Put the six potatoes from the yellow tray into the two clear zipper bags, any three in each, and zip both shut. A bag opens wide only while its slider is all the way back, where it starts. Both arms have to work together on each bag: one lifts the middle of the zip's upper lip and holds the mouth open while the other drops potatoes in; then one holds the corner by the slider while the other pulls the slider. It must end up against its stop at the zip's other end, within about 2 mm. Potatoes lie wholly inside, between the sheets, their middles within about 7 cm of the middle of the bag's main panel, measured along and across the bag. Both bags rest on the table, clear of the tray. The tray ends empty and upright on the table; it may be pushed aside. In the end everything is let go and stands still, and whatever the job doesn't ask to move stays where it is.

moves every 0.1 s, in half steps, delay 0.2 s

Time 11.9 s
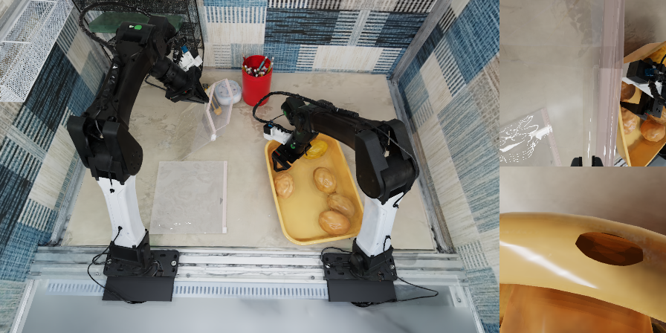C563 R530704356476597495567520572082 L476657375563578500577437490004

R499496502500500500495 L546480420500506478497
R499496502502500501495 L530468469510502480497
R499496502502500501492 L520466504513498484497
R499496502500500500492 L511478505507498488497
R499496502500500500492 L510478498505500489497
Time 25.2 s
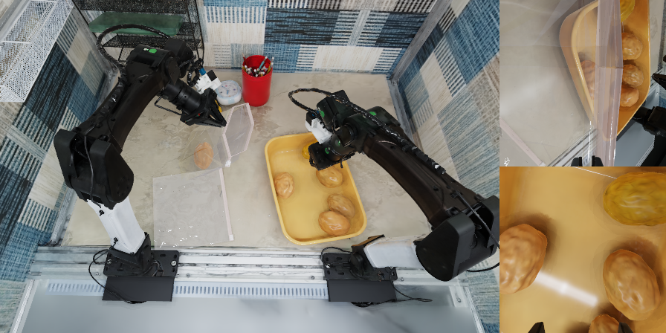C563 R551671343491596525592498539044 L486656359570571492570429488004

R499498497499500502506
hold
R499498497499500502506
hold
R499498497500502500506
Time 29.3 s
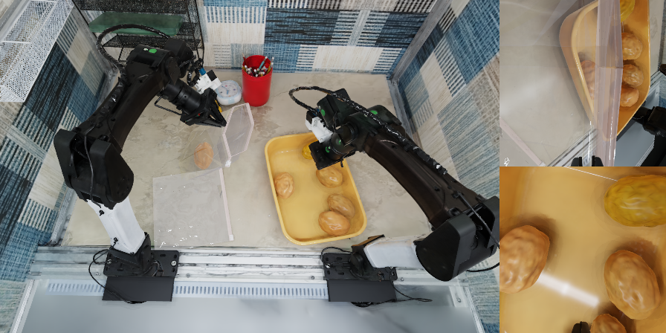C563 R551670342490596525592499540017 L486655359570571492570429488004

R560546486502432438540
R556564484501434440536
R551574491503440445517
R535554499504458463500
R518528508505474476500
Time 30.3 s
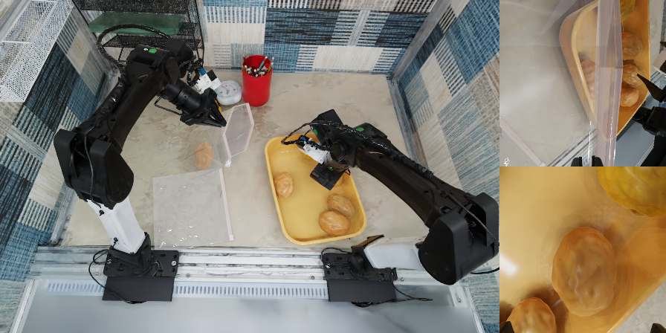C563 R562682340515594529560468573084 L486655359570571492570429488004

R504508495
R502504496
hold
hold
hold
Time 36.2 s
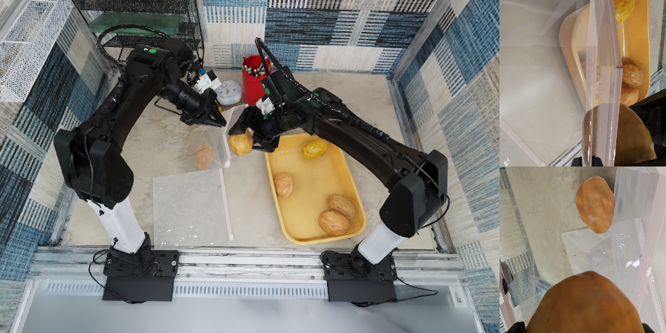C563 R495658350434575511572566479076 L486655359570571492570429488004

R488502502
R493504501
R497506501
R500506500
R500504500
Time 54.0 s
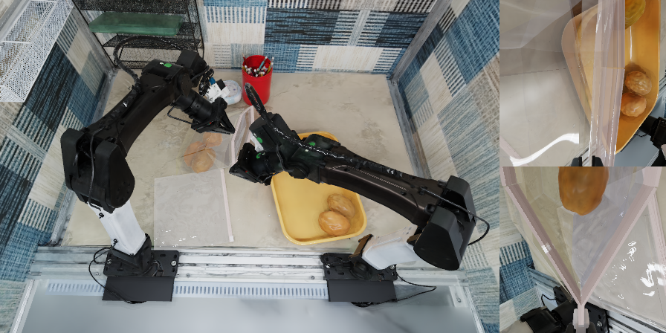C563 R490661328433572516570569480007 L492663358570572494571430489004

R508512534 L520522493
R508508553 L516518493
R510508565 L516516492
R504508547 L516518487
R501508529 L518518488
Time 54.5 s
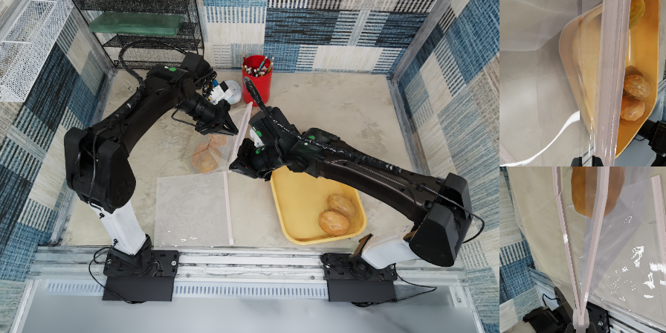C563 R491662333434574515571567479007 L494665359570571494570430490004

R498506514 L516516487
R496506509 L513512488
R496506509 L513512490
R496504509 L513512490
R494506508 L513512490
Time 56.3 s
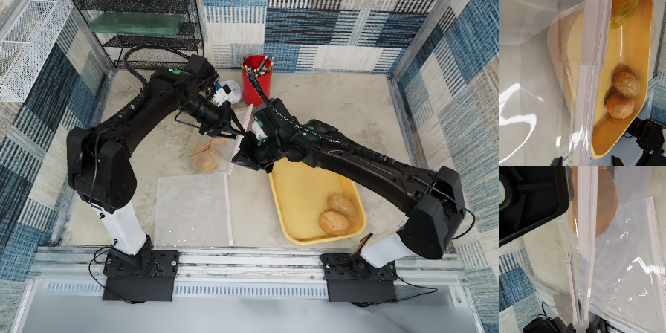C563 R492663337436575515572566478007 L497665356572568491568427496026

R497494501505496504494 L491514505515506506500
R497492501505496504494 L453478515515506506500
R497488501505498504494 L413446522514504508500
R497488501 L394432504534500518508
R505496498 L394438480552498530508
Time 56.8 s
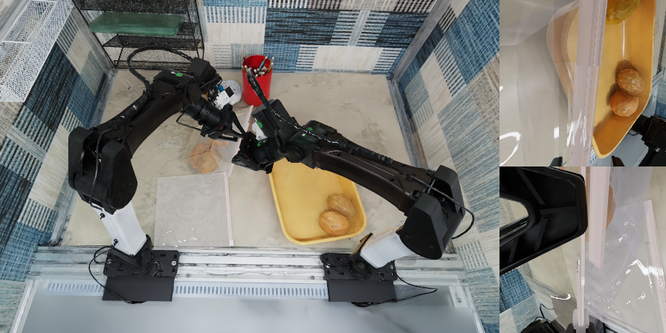C563 R491663338434573516570568480007 L495664356572569490568428490026

R509502493 L414472445570498544500
R509500493 L429500441583496556500
R509498495 L440522458590490561500
R506498496 L442526483598482562500
R505496498 L440520499602476562500
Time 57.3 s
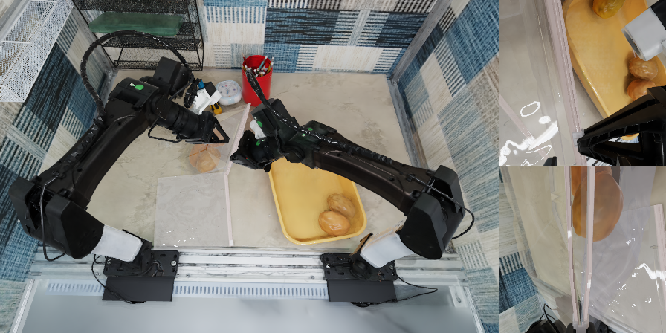C563 R491663338434573516570568480007 L485653340564575513573444460033

R503494499 L439506507606470559500
R502494501 L436494513610466554500
R502492501 L434486514611462550500
R502492501 L431482515615458547500
R499492502 L434472514616454544500
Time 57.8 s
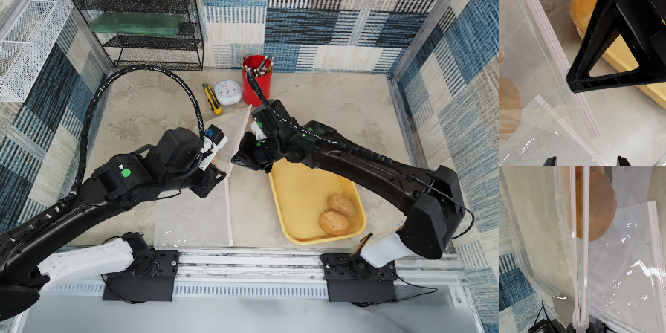C563 R492664337435574516571567479007 L483657324549572550575494434033

R499496502 L447476513620454541500
L459478509625454538500
L481486520617456531500
L500488532610458522500
L516490541595460516500
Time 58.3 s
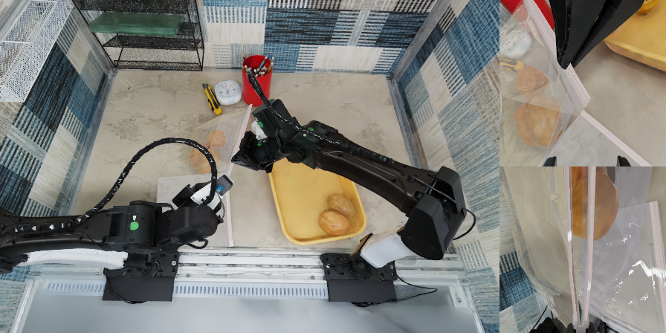C563 R492663337434574516571567480007 L484660317538545581569544443033

L522474546577462502500
L512450539557464487500
L494454534544464488500
L474462531532464490500
L462460530522464488500
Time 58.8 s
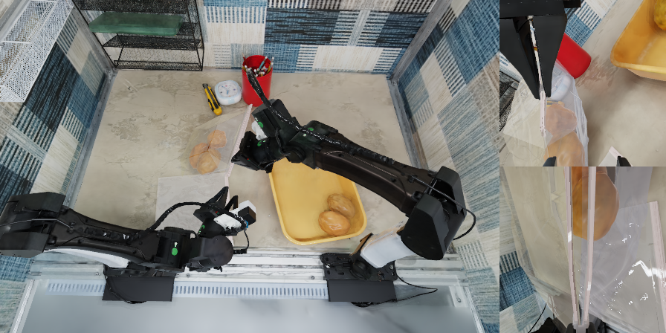C563 R492663337434574516571567480007 L494665318535517592562570464033

L455460529514464486500
L452470528509464489500
L450486527506466496500
L450494527504466500500
L451498525504466502500
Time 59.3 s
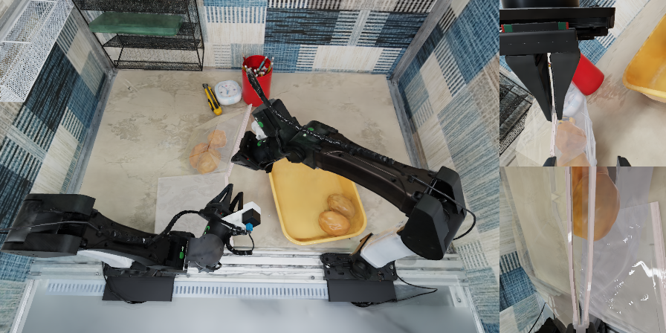C563 R492663337434574516571568480007 L495660318535507594567568470033

L455498520504470502500
L464500513504476502500
L472500510502482501500
L478500506502486501500
L486500503500492500500
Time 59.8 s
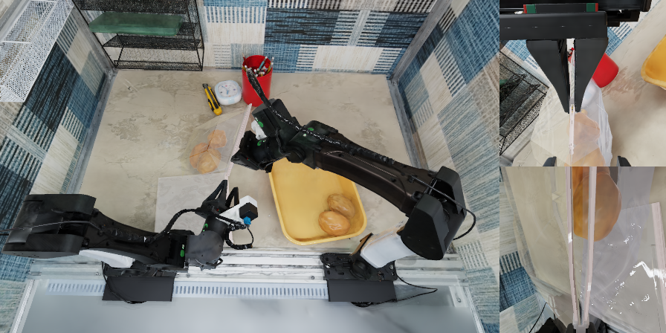C563 R492663337434573516571568480007 L490660321524506597569569478033

L493500501
hold
hold
hold
hold
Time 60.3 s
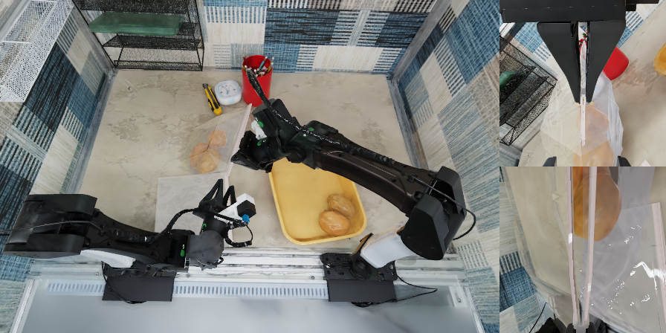C563 R492663337434573516571568480007 L488660321520506598570569481033

hold
hold
L508498534
L513498568
L518498577
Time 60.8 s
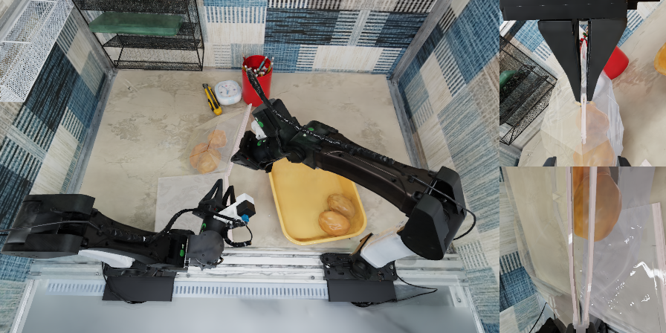C563 R492663337434573516571568480007 L488660322519506598570569482033

L531496561503510499500
L538488529503514497500
L535484510502514494500
L526484500502512494466
L520486499502508494466
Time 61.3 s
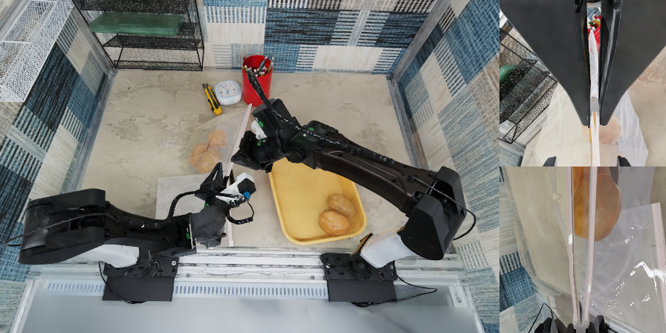C563 R492663337434573516571568480007 L487662334515507599569570484033

L515488500502506496487
L513488499503504497500
R503504499 L513488499503504497500
L513488499503504497500
R501506498 L512490498
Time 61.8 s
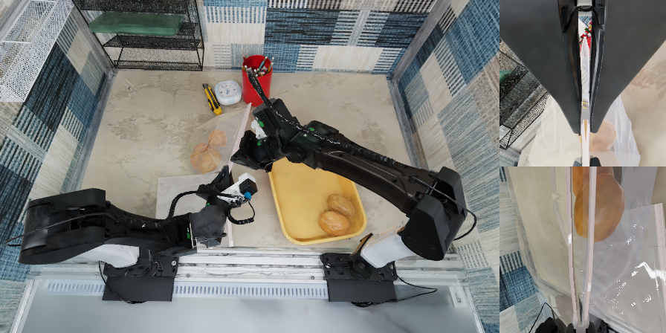C563 R492662337433573517570569481007 L488661334518507598570570482002

R500506500 L512490498
R500508500 L512492498
R500508500 L509492499
R499508497 L509492499
R499508497 L507492499
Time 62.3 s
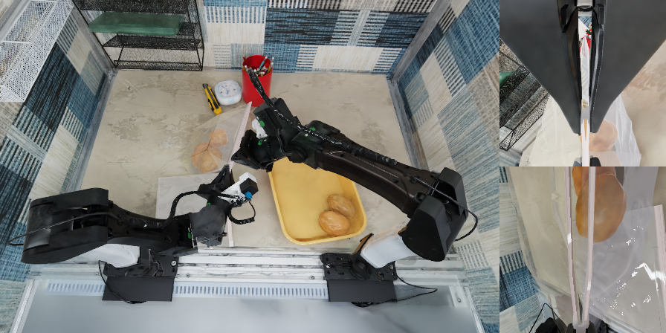C563 R492662337433573517570569481007 L489661334518506598569570483002

R499508497 L506492500
R499506497 L506494500
R499508497 L506494500
R499508497 L507494499
R499508497 L505494498
R501508498 L505494498
R501506498 L505494498
R501506498 L505494498
R501506498 L505494498
R499506497 L505494498
R501506498 L504494500
R506506528 L504494500
R513506557 L504494500
R514508571 L504496500
R516512582 L503500497
R515512584 L503500497
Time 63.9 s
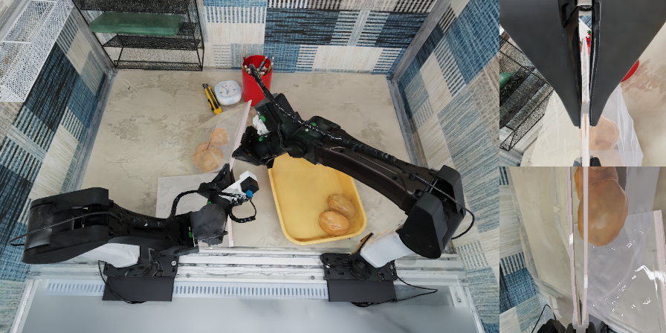C563 R493661341433573516570569481007 L489660335517506598570570484002

R515512580 L503500497
R515512584 L503500497
R515512589 L503500497
R515512584 L503500497
R515512589 L503500497
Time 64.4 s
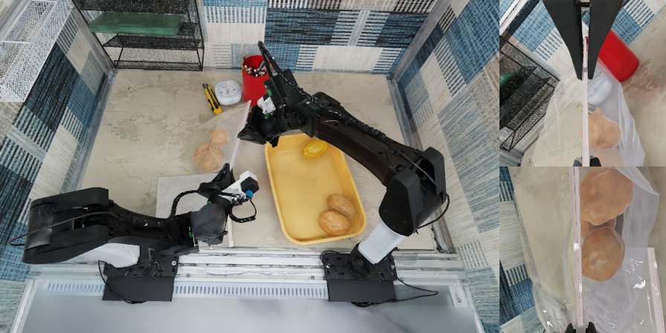C563 R496661358433573515570569480007 L489660335517506598570570484002

R517514589
R516514587
R516512582
R515512573
R512510565505500498494
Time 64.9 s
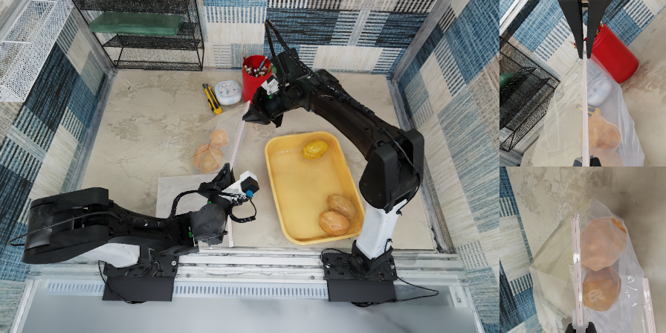C563 R499662372433573513570569479007 L489660335518506598570570483002

R511510557505500498494
R508508544507500499494
R506508539507500499494 L496502500
R504508536507500499494 L496502500
R504508538507500499494 L495502502
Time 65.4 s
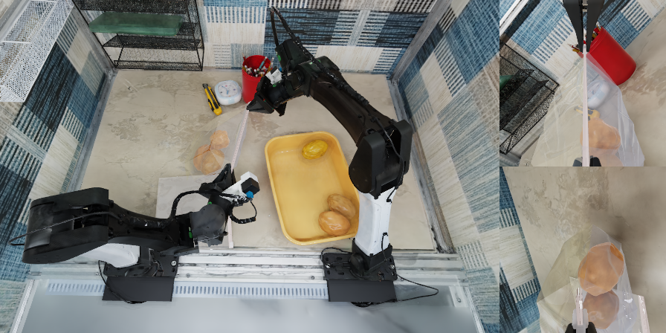C563 R502662380433573513570568478007 L490660334519506598570569482002

R506508539507500499494 L495504502
R506508537507500499494 L496504500
R506506539507500499494 L495504502
R503504534509500499494 L493504501
R505502535512502498494 L493504501
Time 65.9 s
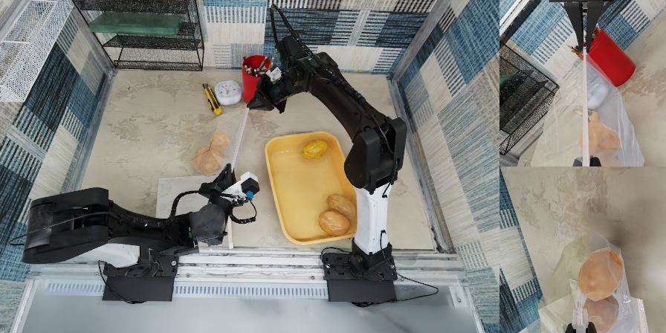C563 R501663382433574510570567477007 L490660334520505598571569482002

R508502534513504499494 L493506501
R508500534513504499494 L493506501
R508502534513504499494 L493506501
R508502534513504499494 L493506501
R506502533513504499494 L493506501
R506500533513502499494 L493506501
R507500531513502499494 L493506501
R507500531513502499494 L493506501
R507498531513504499494 L494506500
R507498529513504499494 L494506500
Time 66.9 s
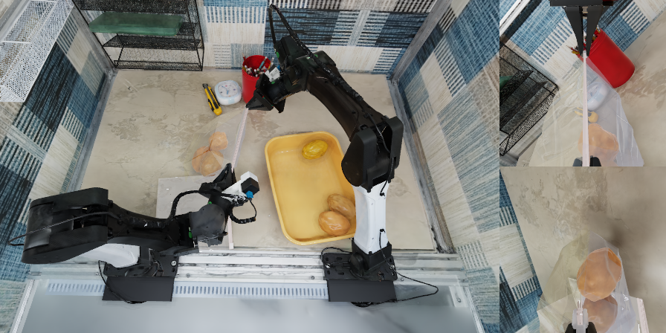C563 R501663382433573509570567477007 L490660334520505598571568482002

R507498529513504499494 L494504500
R507498529513504499494 L496504500
R507498529513504499494 L496504500
R507498529513504499494 L496504500
R509498530513504499494 L496506500
R509498530513504499524 L494506500
R509498530513504499524 L496504500
R509498525512504498518 L494506500
R499494491 L489512506498494506499
R487490469492492503500 L487514505497492507499
R485490463490490502500 L487514505497494507499
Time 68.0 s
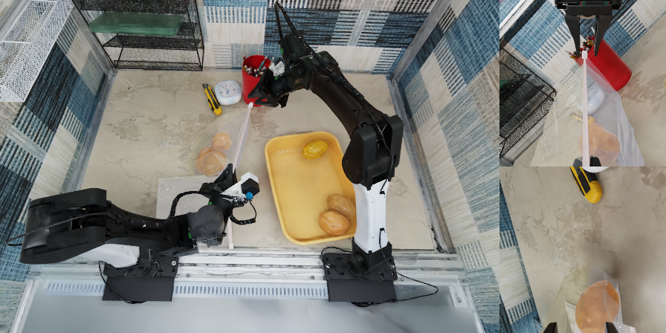C563 R505665391436574521571568479029 L491659334522505597572567480002

R484492465490490502500 L490512504499494508499
R488490471492492503500 L492510503500496506499
R492488482496496505500 L493508501498496506499
R499486493 L493508501498496504499
R501486498 L495506502
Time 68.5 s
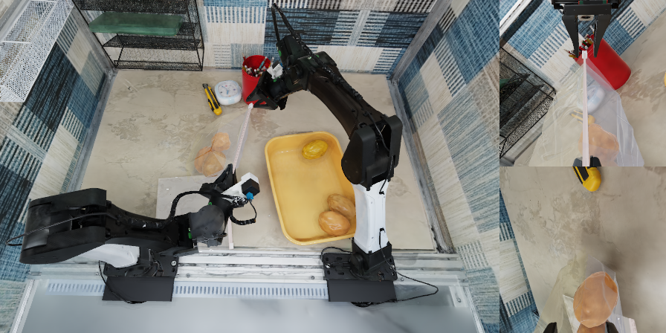C563 R503665388435574515571567479029 L491659334522506597571568480002

R503488499 L495500502
R502488501
R502490501
R504490502
R504490502
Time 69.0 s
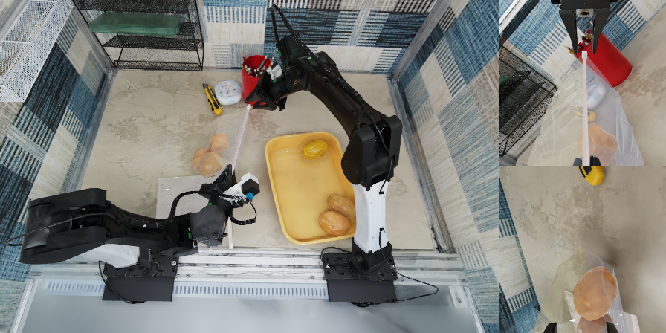C563 R502665387434574515571568479029 L491660334521506598570569481002

R502494501
hold
R501504503
R500504504
R500504504
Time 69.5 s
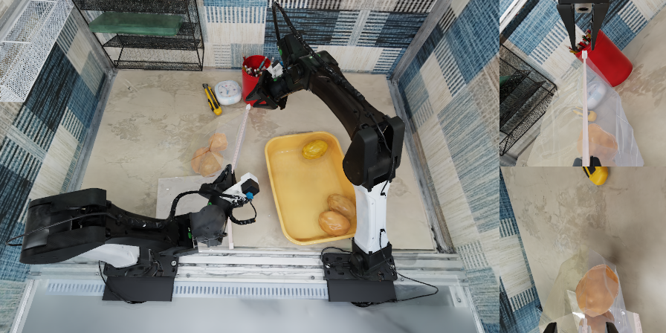C563 R503663387434573515570568479029 L490660334520506598570569481002

R500504504
R500502504
R501504503
R501504503
R501504503
R502504501
hold
R541474489500502496540
R580442479499504493540
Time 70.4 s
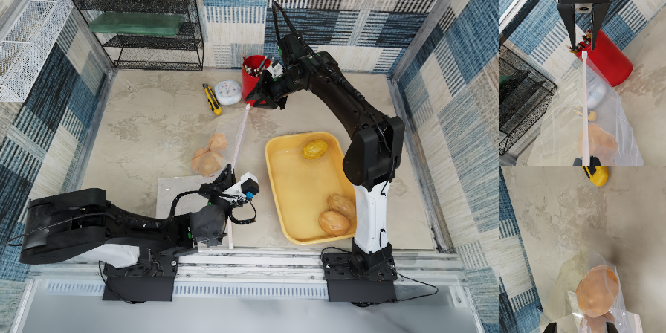C563 R502663387433573516570568480029 L490660334520506598570569481002

R620454455496516483531 L468464515499500497499
R647472437495528474511 L435428527499500493499
R649510421495534465505 L404410543498502490499
R643540427494538461500 L404424545495508496499
R634564436494538461500 L409464553494512510499
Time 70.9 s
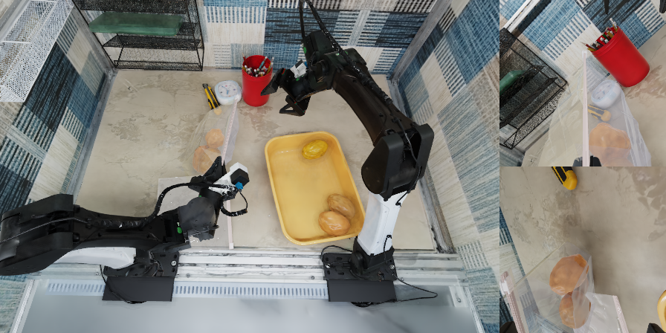C563 R521658381441578521572563470079 L481651338516504599576563485002

R635576445496538464500 L417484559489518515499
R638576453499536465500 L420492562490524513499
R635574456500534468500 L427488563492528510499
R606574468504526474500 L432484565496532505499
R579580481504518480500 L438474565502534501499
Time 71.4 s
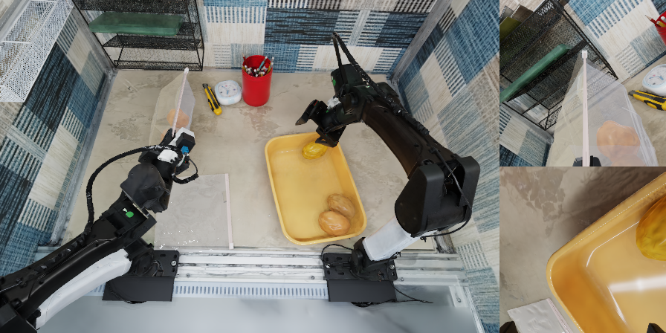C563 R551674363467591526575542448079 L446644352504507600578562493002

R545554497505508487500 L442470571506534500499
R522524509506502492500 L443458576513534501499
R510500517509500493500 L438448583519528501499
R508496512507500494500 L428450585522522505499
R508498506504500495500 L421458586520518508499
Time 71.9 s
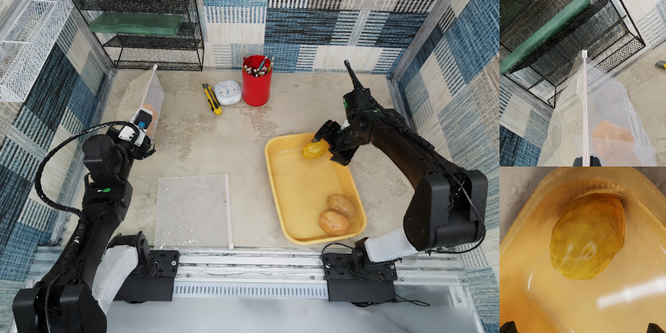C563 R560684360475593528573537443079 L422649367504516599580558487002

R508500501 L413458585521512511499
R504500500 L454490570519512521499
R504500500 L496526552517512533499
L542556528512514539499
L564572513508512542499
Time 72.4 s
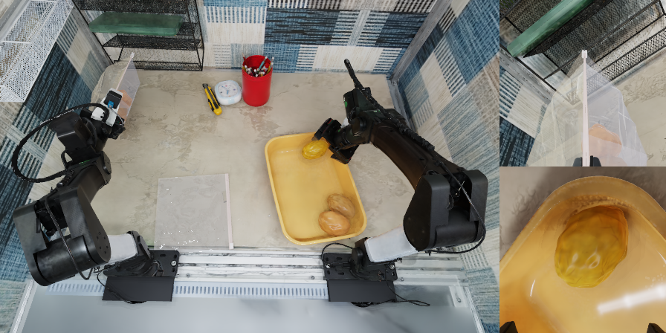C563 R561684361477592530574537443079 L404654381504515599579560488002

L569574505508510542499
L563572504508506544499
L555572503507504546499
L553570502506502548499
L542560504507502546499
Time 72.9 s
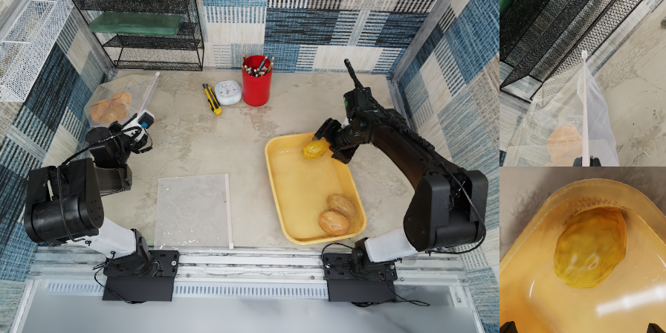C563 R561683361477592530574537444079 L417673381509520598566572479002

L535558504504502543499
L528558501498504540499
L529564499495504539499
L522546498497504529499
L514534497495504517499
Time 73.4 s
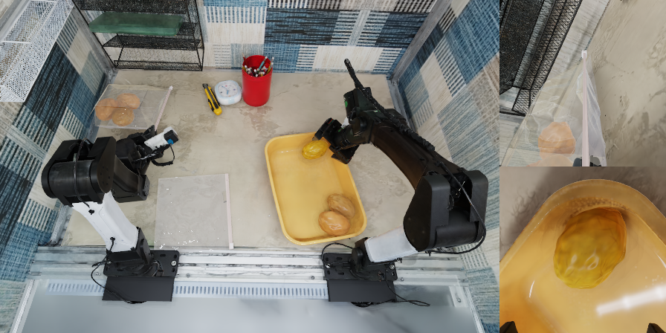C563 R561683361477592530574537444079 L426686382506523597542588477002

L506522496495502511499
L505516498497502507499
L508516497496502505499
L508516497
L505514498
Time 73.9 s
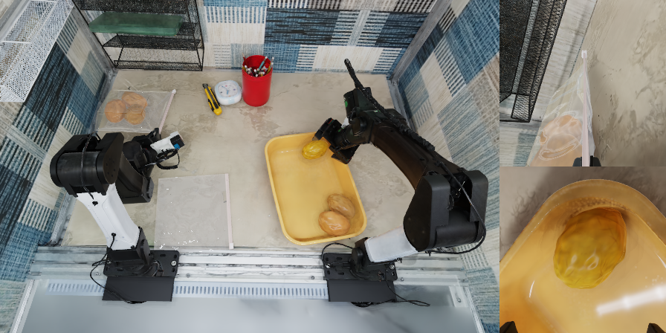C563 R561683361477592530574537444079 L428689382505524597536590476002

L505514498
L503514497
L503512497
L503512497
L503512497
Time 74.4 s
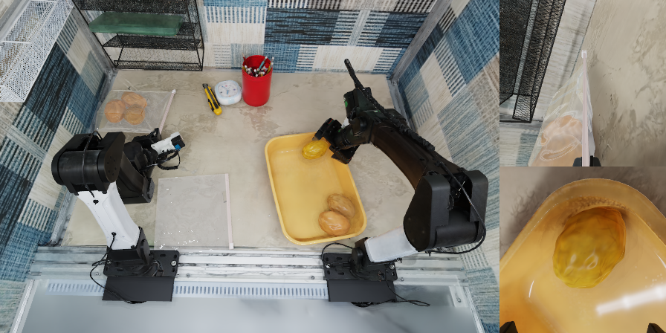C563 R561683361477593530574537444079 L428689382505523597535591477002

L503510497
L503510497
L501510498
L501510498
L501510498
L501510498
L501508498
L498506499
hold
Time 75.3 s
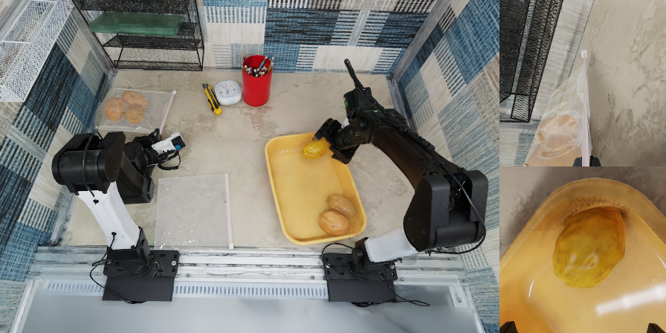C563 R561684361477593530574537444079 L428690382505524597535591476002

hold
hold
L500502500500500500534
L500502500500500500534
L501492503504500500522
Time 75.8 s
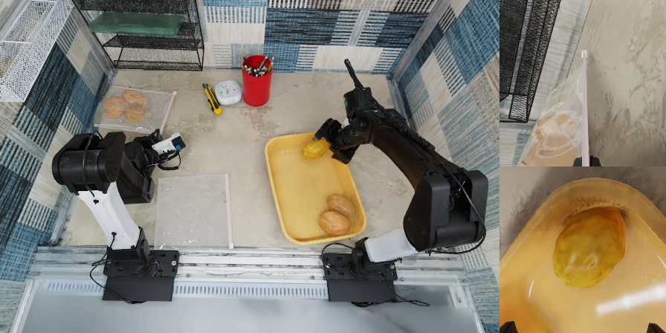C563 R561684361477593530574537444079 L428692381505527596535590473013

L500464511514500502500
L499460513517500501500
L497460512517500501500
L497444486517500501500
L498434458514500502500
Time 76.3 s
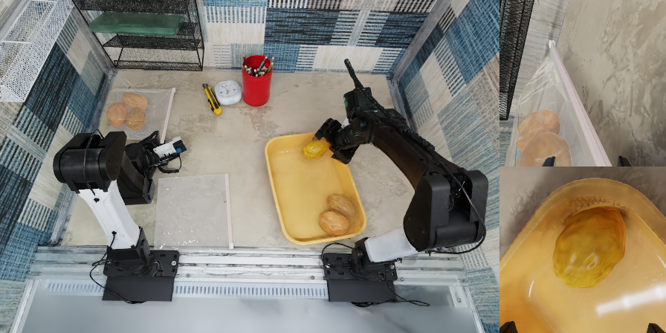C563 R561684361477593530574537444079 L428695380505531595535588469034

L499408439511500500500
L498396441506500500500
L521410439489488485482
L548448431466476467482
L574512420442464446490
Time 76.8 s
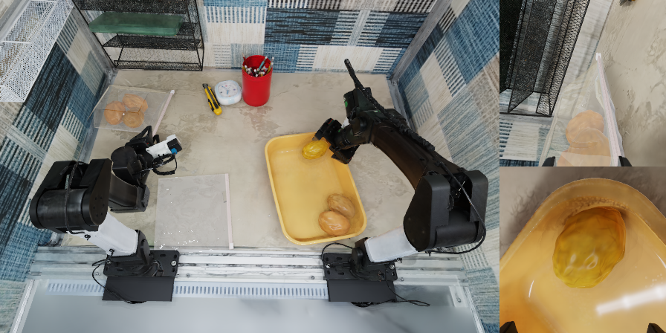C563 R561684361477593530574537444079 L428670371504515599535592485027

L573556418425450436500
L556578413416436435500
L543576405417426440500
L538568397426420443500
L541562391432418446500
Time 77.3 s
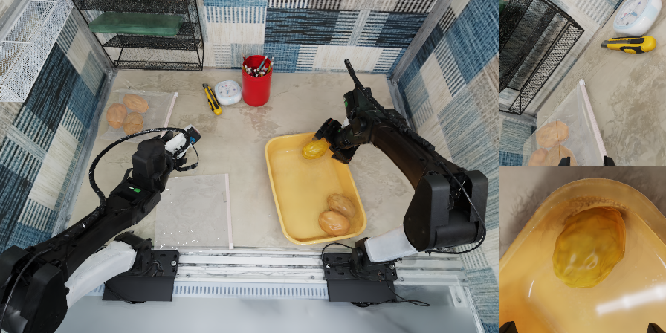C563 R561684361477593530574537444079 L453665359504542591570563468017

L542574388439422449500
L547576387446424452500
L552580390453428457500
L555576397458432459500
L562574402461436458500
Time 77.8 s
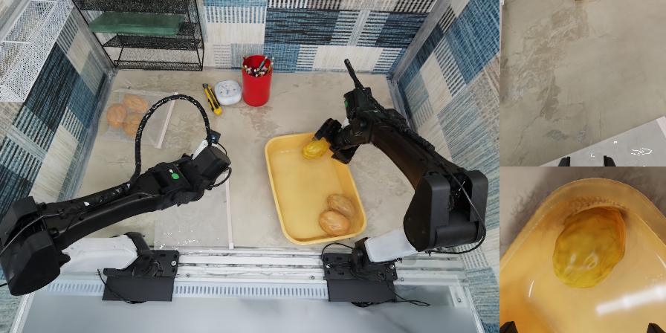C563 R561684361477593530574537444079 L471679341496574567595523480017

L571570406463440454500
L545546434474456468500
L515524463483470482500
L493504484492480494500
L488500493495490502500
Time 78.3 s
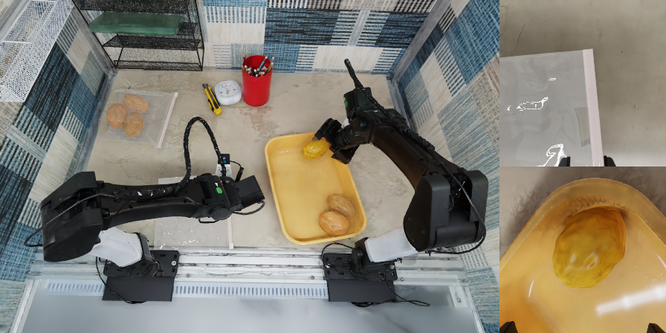C563 R561684361477593530574537444079 L483691326499585552600499504017

L487498495496494505500
L485500494496498509500
L485500494496498509500
L488502497497500507500
L490502498498500506500
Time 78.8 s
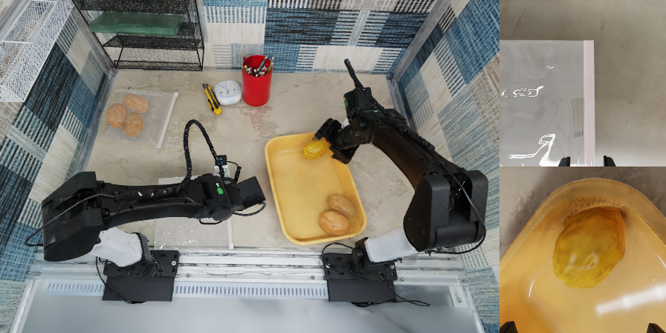C563 R561684361477593530574537444079 L483691324499586550599496510017

L494502498
hold
hold
hold
L502516494481502499500
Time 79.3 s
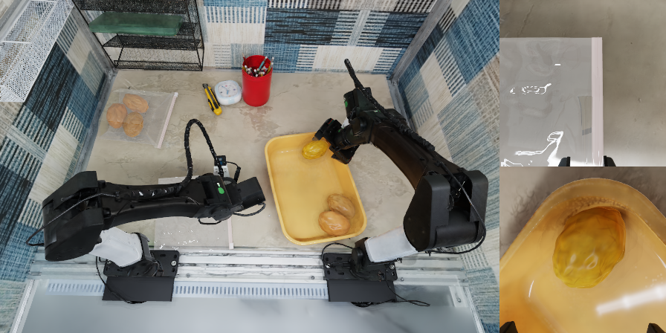C563 R561684361477593530574537444079 L482692324497587549599498511017

L502534486460502497500
L500548478446502495500
L502554468436504493500
L506554464443508492500
L508552464449508492500
L510534472466510493500
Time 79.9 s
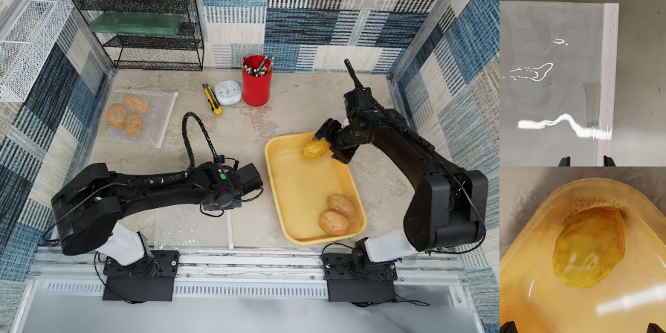C563 R561684361477593530574537444079 L481700322497597523599500515017

L509518482481508494500
L508504490492506492500
L506500496496504494500
L505500498
hold
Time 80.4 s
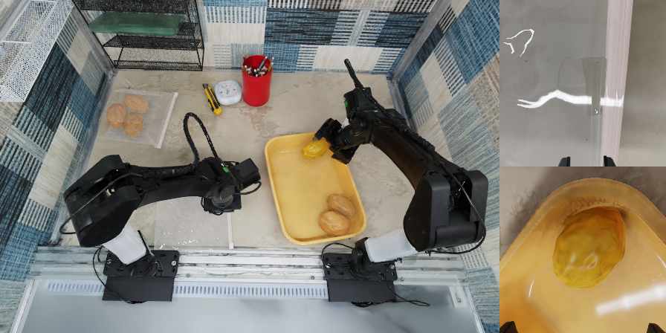C563 R561684361477593530574537444079 L482705318499600509599500512017

hold
hold
hold
L504506502
L506512500
